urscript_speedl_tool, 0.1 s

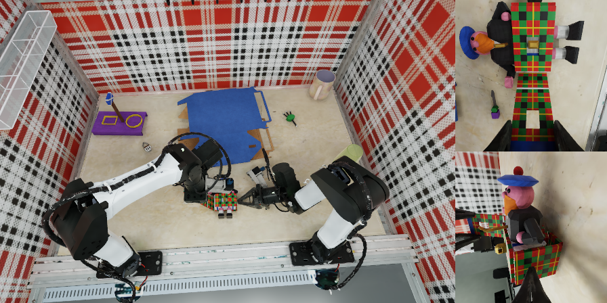R 45 831 294, -92 38 -5, 37 93 6, 0. L -89 763 293, 8 100 0, 2 0 -100, 45. Camera 874, 0 86 52, 100 0 0

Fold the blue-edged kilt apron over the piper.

speedl(in_tool([0.000, 0.000, 0.000, 0.00, 0.00, 0.00]), a=5) # right
rq_move(255) # right
speedl(in_tool([0.068, -0.001, -0.025, 0.01, -0.61, 0.04]), a=5) # left
rq_move(173) # left
